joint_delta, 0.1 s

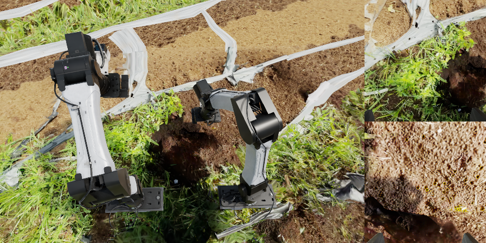R joints 23 110 62 -31 3 19, 342 -76 351, 20 3 -98, 5 -100 -2, 76. L joints 13 77 99 -84 7 11, 276 252 674, 49 -2 -87, -1 -100 1, 95. Camera -162 44 1237, 49 -2 -87, -3 -100 1

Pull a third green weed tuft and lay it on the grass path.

R527532572483505461501
